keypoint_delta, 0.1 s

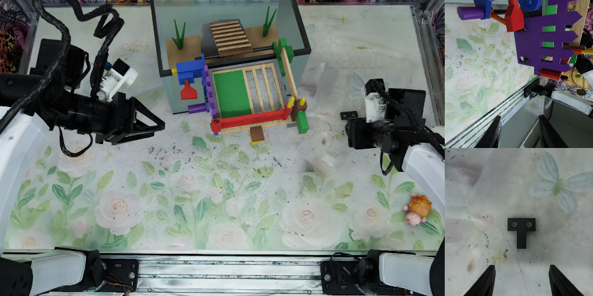R 322 788 340, -5 85 52, 100 0 9, 58. L -140 607 262, 79 61 5, 61 -79 -3, 41. Camera 844, -1 94 34, 100 2 0

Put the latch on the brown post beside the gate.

R500500500504500500496500500 L500500500497504501503497500
